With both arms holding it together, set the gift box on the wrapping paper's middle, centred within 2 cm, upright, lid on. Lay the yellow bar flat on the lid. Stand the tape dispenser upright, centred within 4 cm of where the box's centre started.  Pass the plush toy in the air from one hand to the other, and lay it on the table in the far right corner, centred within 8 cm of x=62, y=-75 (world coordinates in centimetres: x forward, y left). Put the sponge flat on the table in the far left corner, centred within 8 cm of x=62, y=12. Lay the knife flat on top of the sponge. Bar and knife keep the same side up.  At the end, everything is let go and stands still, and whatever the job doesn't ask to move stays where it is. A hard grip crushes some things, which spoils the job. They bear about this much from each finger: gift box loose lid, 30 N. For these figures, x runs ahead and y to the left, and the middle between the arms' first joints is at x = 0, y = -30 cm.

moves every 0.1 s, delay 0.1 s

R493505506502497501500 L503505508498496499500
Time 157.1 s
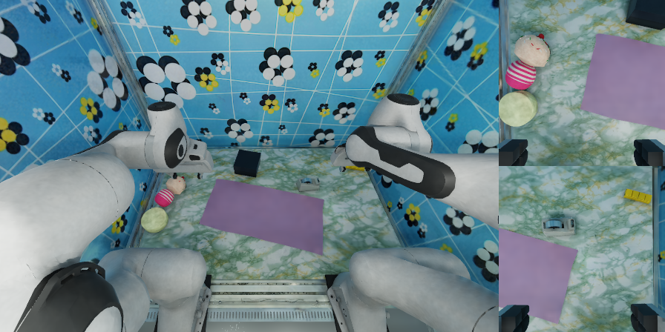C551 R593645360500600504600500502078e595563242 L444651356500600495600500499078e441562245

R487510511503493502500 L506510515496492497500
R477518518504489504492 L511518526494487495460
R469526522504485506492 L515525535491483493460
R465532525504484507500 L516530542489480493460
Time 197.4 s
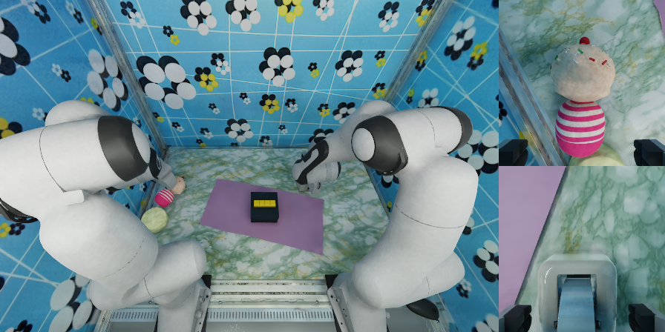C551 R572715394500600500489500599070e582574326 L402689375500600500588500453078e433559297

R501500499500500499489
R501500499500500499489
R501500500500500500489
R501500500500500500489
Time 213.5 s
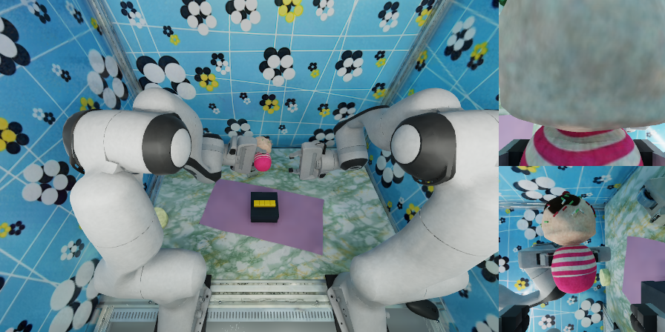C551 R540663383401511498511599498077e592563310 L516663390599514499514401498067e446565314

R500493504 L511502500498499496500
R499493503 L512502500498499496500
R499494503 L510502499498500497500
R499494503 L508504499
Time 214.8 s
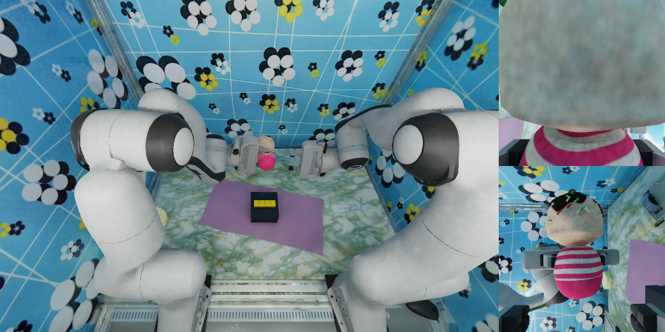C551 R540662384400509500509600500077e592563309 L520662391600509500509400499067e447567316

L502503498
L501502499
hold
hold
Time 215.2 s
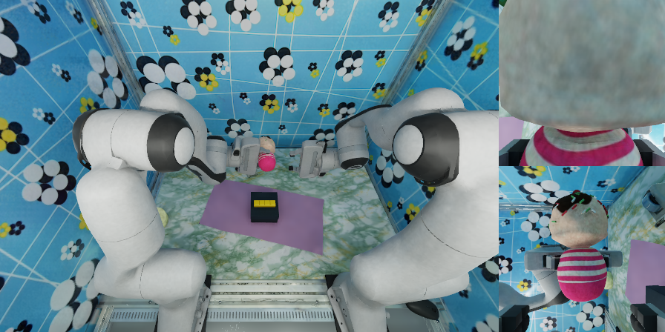C551 R540661384400509500509600500077e592563309 L520663390600509499509400500067e447567317

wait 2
R492502500
R484503500
R474505500
R466508500
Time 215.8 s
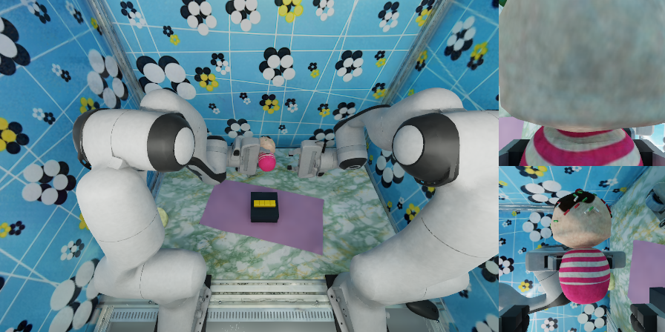C551 R538661384400508500508600500077e592563309 L520663390600509499509400500067e447567317

R463510500
R464512500
R474512501
R478512502
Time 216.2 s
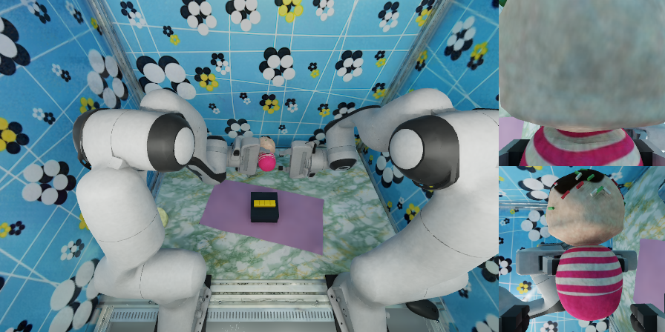C551 R529661383400507500507600500077e590563309 L520663390600509499509400500067e447567317

R481512504
R481512505
R483512505
R484513505
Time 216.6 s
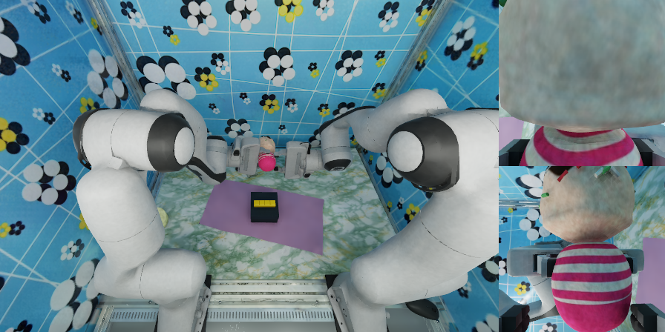C551 R524661383400508501508600500077e588563309 L520663390600509499509400500067e447567317

R485513506
R484512506
R482512506
R480512506
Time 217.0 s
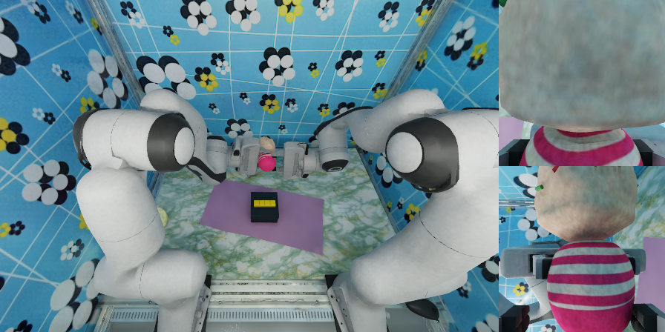C551 R522661382400508501508600500077e588563309 L520663390600509499509400500067e447567317

R482511506
R484510506
R485509506
R486508507
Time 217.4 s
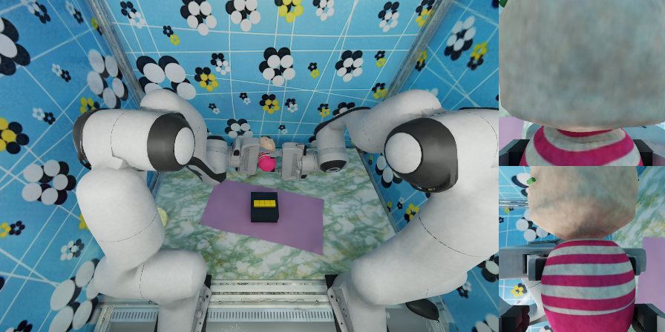C551 R521662382400509502509600500077e587563309 L520663390600509499509400500067e447567317

R488508507
R490506507
R492505507
R494504506
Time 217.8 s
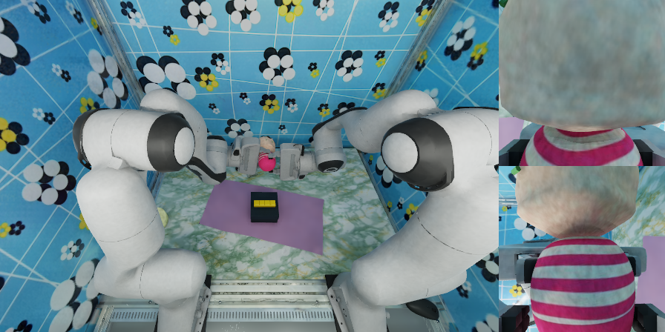C551 R519663382400509501509600500077e586564310 L520663391600509500509400500067e447567317

R494504506
R495504506
R496504506
R497504505
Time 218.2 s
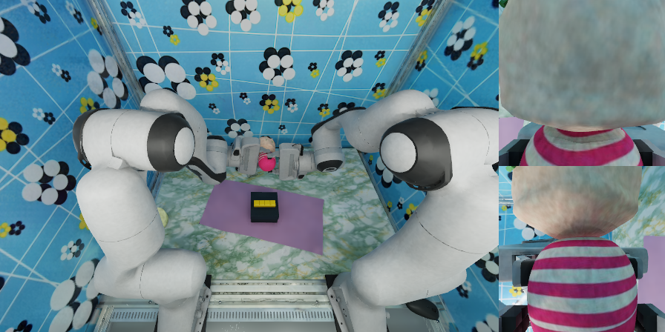C551 R518663382400509500509600500077e586564311 L520663391600509500509400500067e447567317

R497503505
R498503505
R498503505
R498503505
R498503505
R498503505
R498503505
R499503504
R500502503
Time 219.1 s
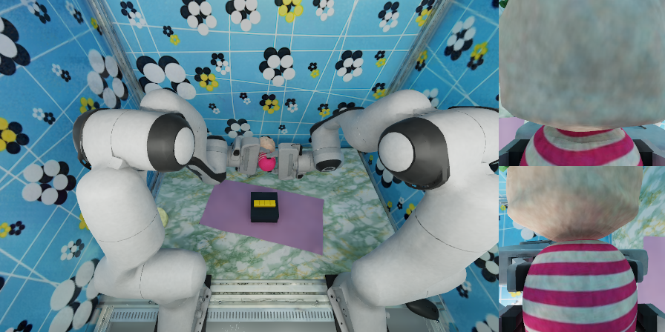C551 R517664383400509500509600500077e586564312 L520663391600509500509400500066e447567317

hold
hold
R502500499
R503500499
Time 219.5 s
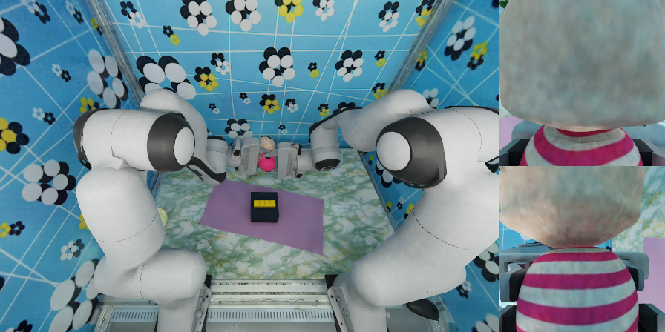C551 R517664384400509500509600500077e585565313 L521663391600509499509400500066e447567317

R502500498
R502500498
R502500498500500500495
R502500498500500500495
R502500498500500500491
R502499498500500500491
R502499498500500500491
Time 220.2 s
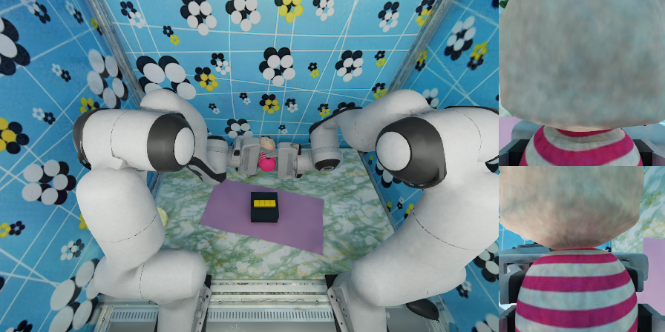C551 R517664384400509500509600500069e585565313 L521663390600509499509400500066e447567317

R502499498500500500491
R502499498500500500495
R502499498500500500495
R502499498500500500495 L499500500500499500514
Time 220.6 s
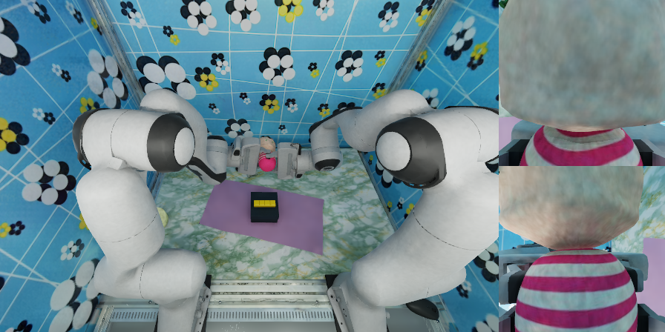C551 R517664384400509500509600500067e585565313 L521663390600509499509400500066e447567317

R502499498500500500506 L499500500500499500513
R502499498 L499500500500499500509
R501499498
R501499497
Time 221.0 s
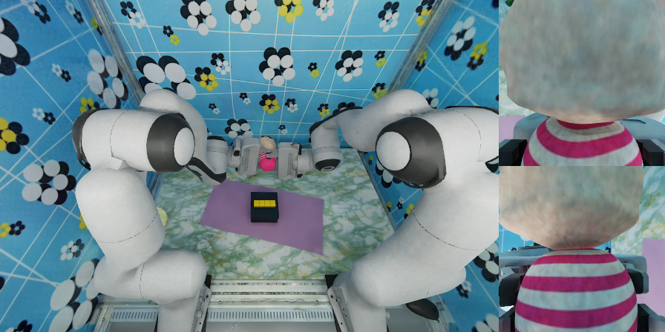C551 R517665385400509500509600500067e585565313 L520663390600509500509400500079e447567317

R500499497
R500499497
R500499497
R510498497 L490499501
R521498497 L480498501
R534498498500500498500 L466498499500501501500
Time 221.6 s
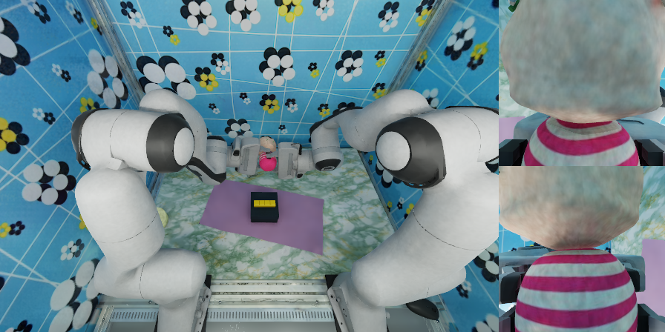C551 R518665385400509501509600500067e586565313 L520663391600509501509400500078e447566316

R544499498499499496500 L457498496
R550500498499498492500 L451499491500504504500
R552500499499498490500 L450501488499505507500
R551501501499498486500 L452503484499506510495
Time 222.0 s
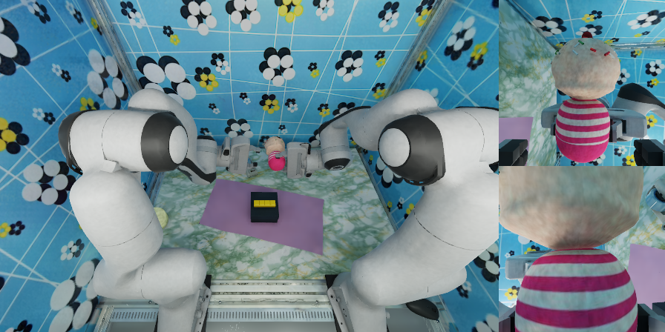C551 R529667387401513502513599500067e588565313 L508664391599512503512401500078e444565314

R549503503498498483500 L454504481498507513495
R547505505498499480500 L456505479497507515491
R546505508498499479500 L456507479497506517491
R546505510498499479500 L456509480497506519491
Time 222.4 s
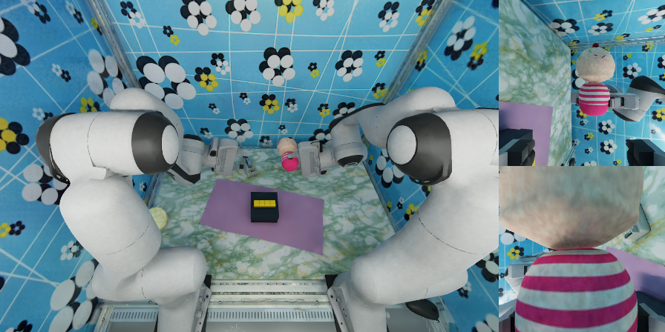C551 R543670389404528502528596501067e591563311 L494665388597523499523403499062e441563310

R547506512498499479500 L455510479497506519491
R547507513498499479500 L455510480497506519491
R548508513498499478500 L454510480497505519491
R548508513498499478500 L454511480497505519491
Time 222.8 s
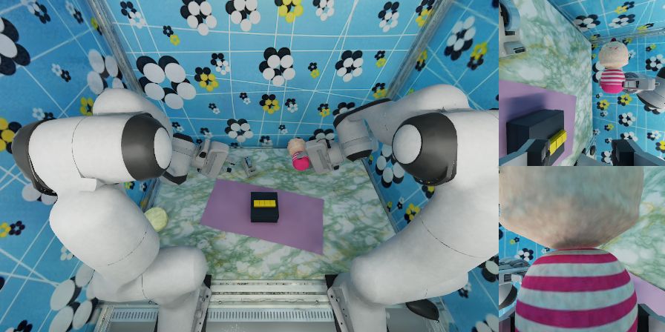C551 R556674392412547501547588501067e593563309 L481669383592540495540408498044e440560304

R548508514498500479500 L454510480497505519491
R548508514498500479500 L454510480497505520491
R548508514498500479500 L454510481497505520491
R549510515498500479500 L453510481497505520491
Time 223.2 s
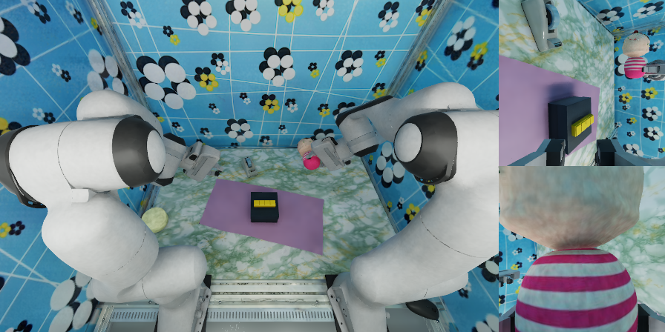C551 R570677396423564501564577501067e594563309 L468672378583556492556417497020e439559298

R549511516498501479500 L453510481497505519493
R549512516497501479500 L453510481497505519491
R549514517497501479500 L453510481497504519506
R549516518497500478500 L453510481498504520500
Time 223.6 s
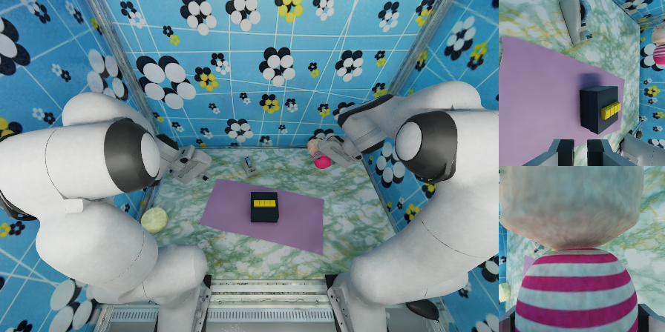C551 R583680399437578502578563501067e594563310 L455676373571569488569428495009e438558294

R550517520498500478500 L453510481498504520500
R549518520498501478500 L453509481498504520507
R549518520498501478500 L452509481497504520505
R549518520498501478500 L452508481497504520505
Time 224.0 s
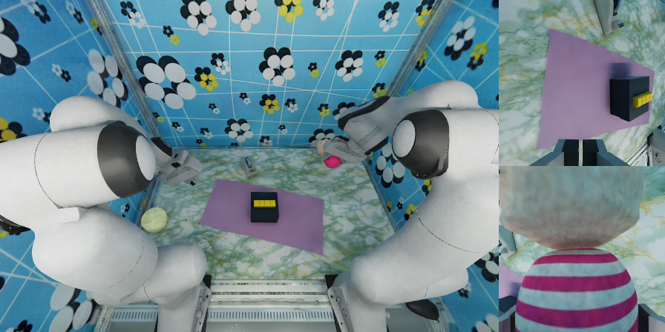C551 R597684403455589501589545501067e595564312 L442679368557581486581442493003e438557291

R548517521498501478500 L452509482498504520500
R548517521498501478500 L452509482498504519500
R547518521498501478500 L452509482498504519500
R545523521498501479500 L452509482498504520500
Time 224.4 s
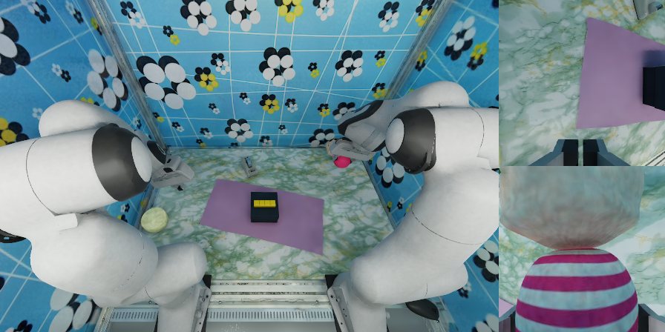C551 R611688407473596501596527501067e595567317 L428683363540590484590458490003e437556288

R542527520499501480500 L452509482498504520500
R535530518499501483500 L452508482498504520500
R530532516499501486500 L452508482498504519500
R523532514499501489500 L453508483498504519500
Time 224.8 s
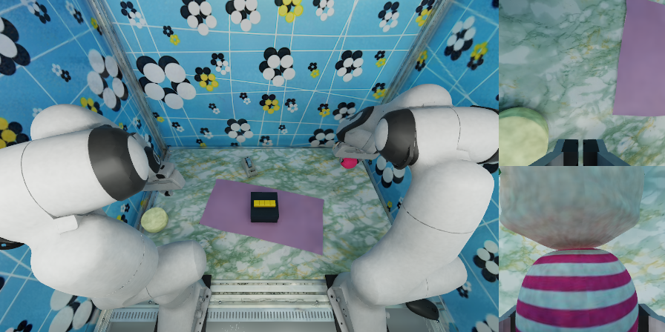C551 R622694410489599501599511501067e593571323 L415686359522596482596475487003e436556287

R518530512499501491500 L456507484498503518500
R514524511499501492500 L466505488498502515500
R511523510499501494500 L471505490499502512500
R509521509499501495500 L474504492499502511500
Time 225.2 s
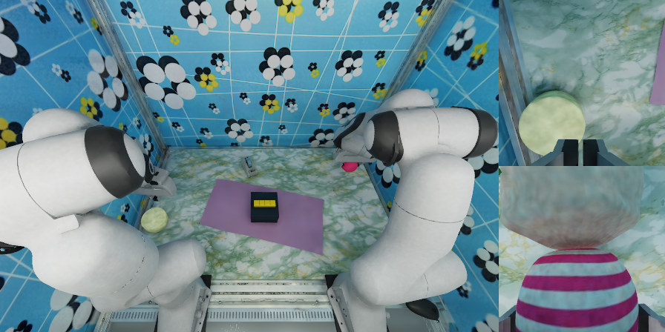C551 R626703411496600500600504501067e592576329 L403688354507598481598490485003e436556286

R507520509500501496500 L476504493499502510500
R506516508500501496500 L480503494498502508500
R504515508500501497500 L486503496498502506500
R503514508 L489502498498501505500
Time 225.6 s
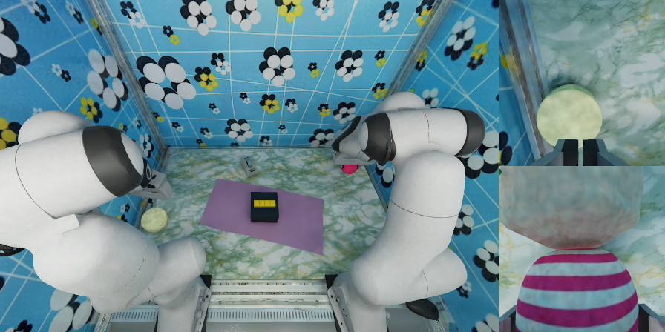C551 R627707411498600499600502501067e592579333 L399689352500598481599496484003e435556286

R502513508 L492502499498501504500
R503514509 L492502499498501504500
R503514508e509510510 L492502499498501503500
R503514508e509510509 L492502499498501503500
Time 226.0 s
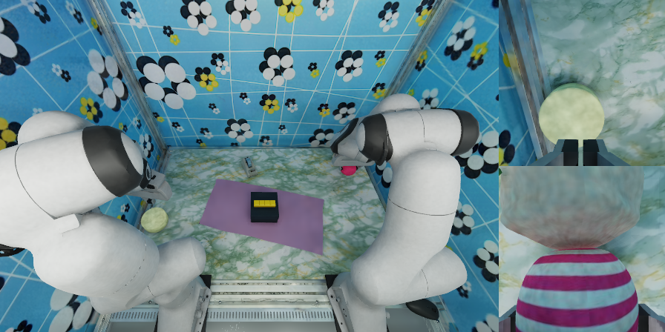C551 R627710411499600499600501502067e591580334 L398689352500598481599497483003e435556286

R503511508 L492502499499501503500
R504509507 L492502499499501503500
R504508507 L492502499498501503500
R504508507 L493502499498501503500
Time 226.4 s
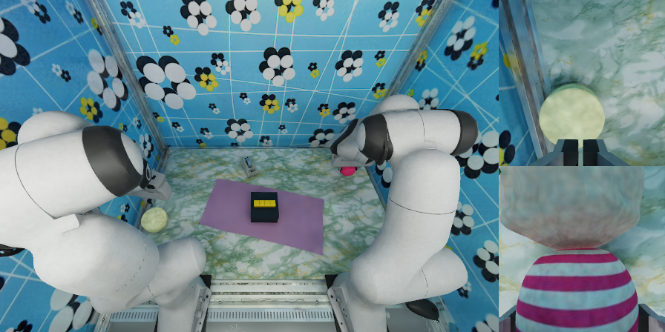C551 R627711412499600499600501501067e592581335 L398689352499598481599497483003e435556286

R504508507 L493502499498501503500
R504507505 L493502499498501503500
R504506503 L493502499498501503500
R503505501 L493502499498501503500
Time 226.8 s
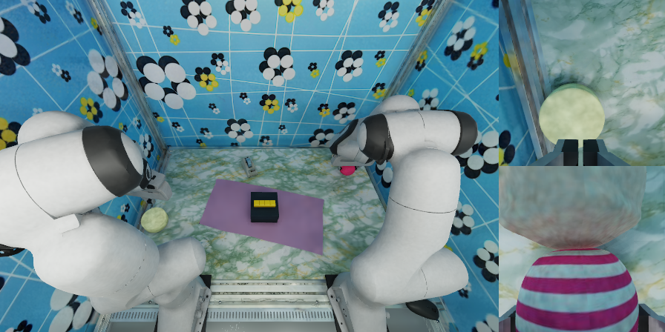C551 R627712413499600500600501500067e593582336 L398689352499598481599498483003e435556286

R502503500 L493502499498501503500
R501502499 L495502500
L496502501
L497502501
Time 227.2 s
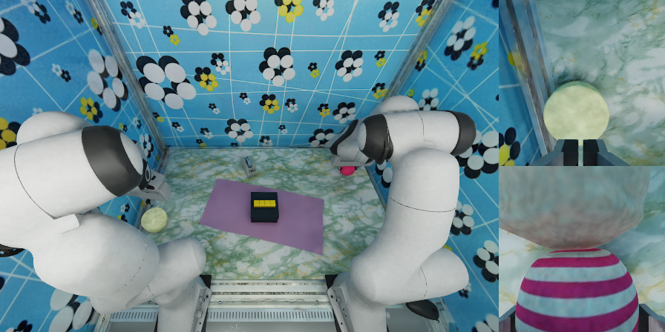C551 R628713414499600500600501500067e594582336 L397689352497598480598500482003e435556286

L498502501
L498502501
L498502501
L498502501
L498502501
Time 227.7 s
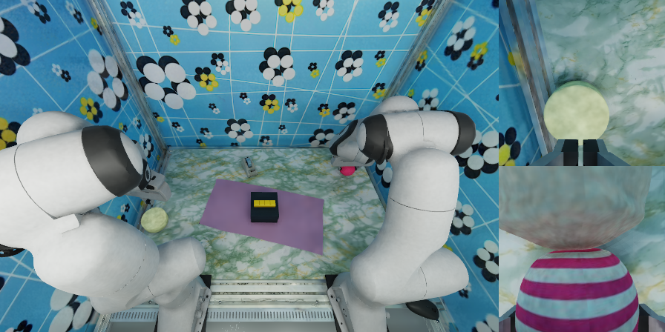C551 R628713414500600500600500500067e594583336 L397689352497598480598500482003e435556286

L498502501
L498502501
L498502501
L498502502
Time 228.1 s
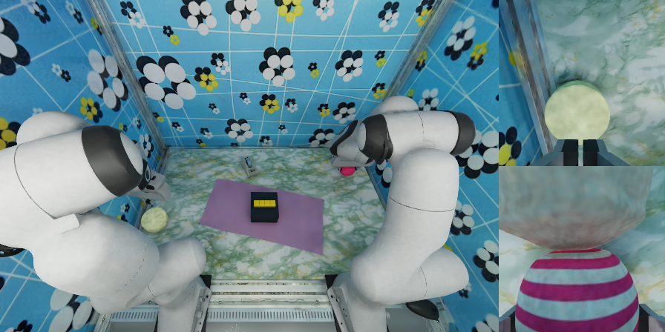C551 R628713414500600499600500500067e594583336 L397689351496598480598500482003e435556286

L499501502
L499500503
L498500503
L498499503
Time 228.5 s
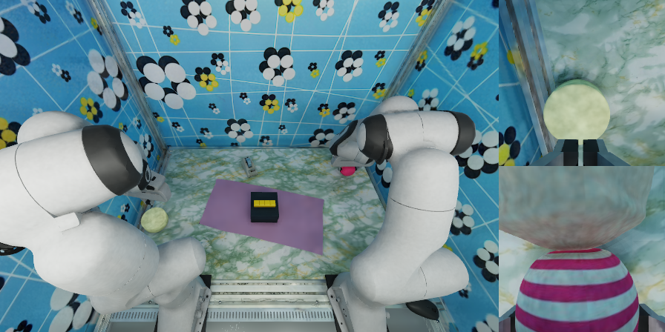C551 R628713413500600499600500500067e594583337 L397690351496598479598500482003e434556287

L498499503
R500499500501500500514 L497509500
R500499500501500500511 L496519498
R499488500501500500508 L495533495
R499476500 L495544492
R499468500 L496547490
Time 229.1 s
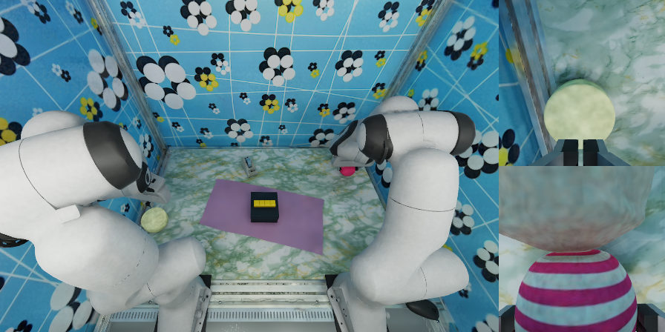C551 R628713414500600500600500500078e594582336 L395694350496598479598500482003e432557290

R498454500 L498544490
R497444498 L498539493
R495443496 L499530495
R491443501 L500524501
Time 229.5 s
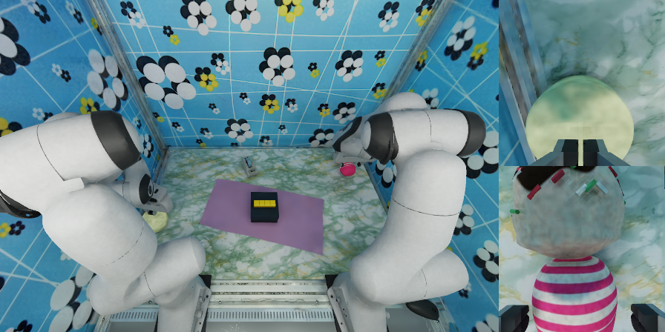C551 R630705415502600501600498500078e594579333 L394707347496598478598500482003e427561301

R489445505 L500519507
R488452507 L500514510
R488455513 L502510525502500500500
R489458517 L506507539
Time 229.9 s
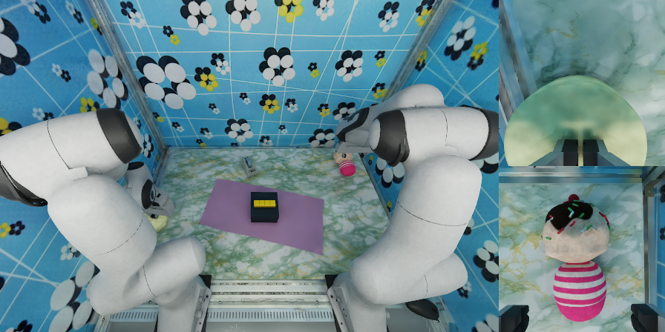C551 R628691418501600501600499499078e594574327 L395713347497598478598499482003e424564307

R490464515 L508505542503500500500
R492474509 L511504547
R494483502 L514505549
R495489497 L516505551501498498500
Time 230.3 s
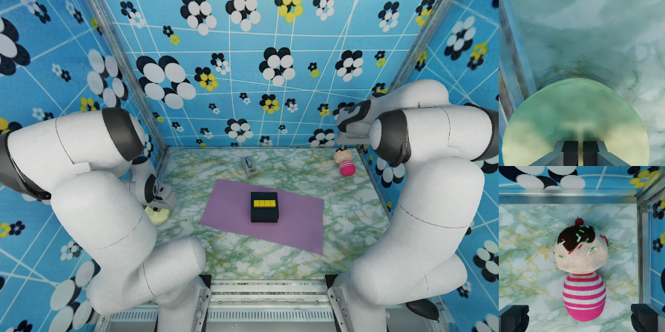C551 R627683424501600502600499499078e593573326 L395713357495598481598501481003e424566311

R496491495 L517505554501498498500
R495492496 L517505555502498498500
R496492497 L517506555501498498500
R497494498 L517506555501498497500
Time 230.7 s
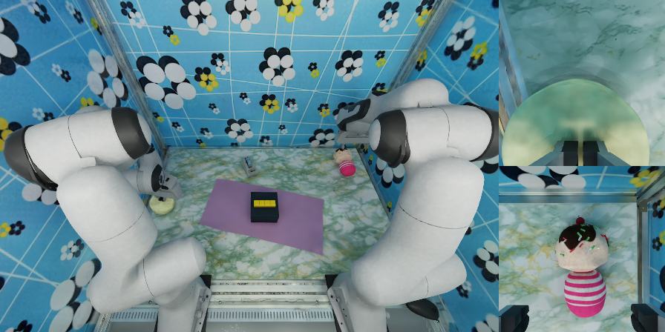C551 R626682423501600500600499500078e593572325 L398713370495598484598502481003e424569317

R498497498 L517506555501498497500
R499498498 L517506555501498497500
R499499498 L517506555501498497500
R499499498 L518506555501498497500
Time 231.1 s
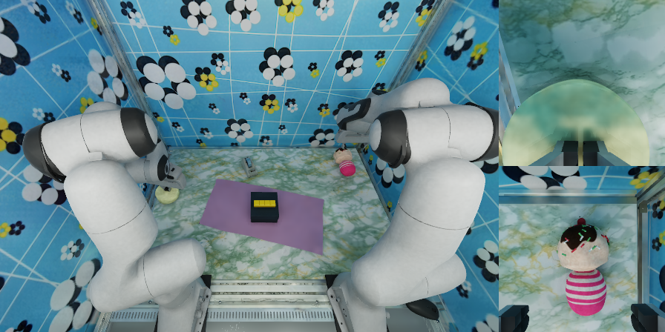C551 R626681423501600500600499500078e592572325 L400713384495599485598502481003e425572322

R498499498 L519506556502498497500
R498499498 L520506556502498497500
R498499498 L520506556502498496500
R498499498 L520506556501498496500
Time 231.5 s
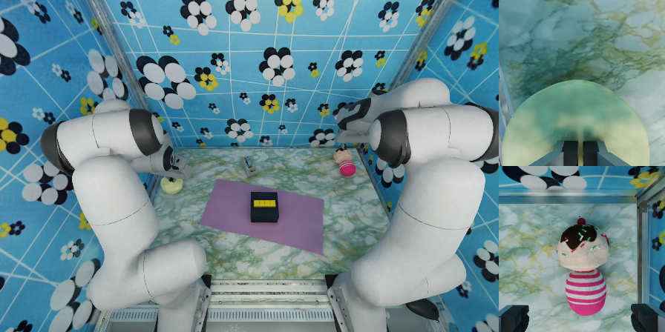C551 R626681423501600500600499500078e592572325 L403713398495599487598503481003e425577328

R498499498 L520507556501498496500
R499499498 L520507557501498496500
R499499498 L521507557502499496500
L521507557502499496500
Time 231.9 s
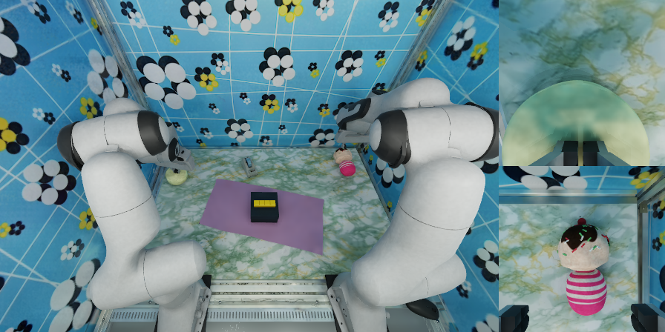C551 R626681423501600500600499500078e592572325 L406713412495599488598503481003e425582333

L521507557502498496500
L521505555502498496500
L521503554502498496500
L519491540501498496500
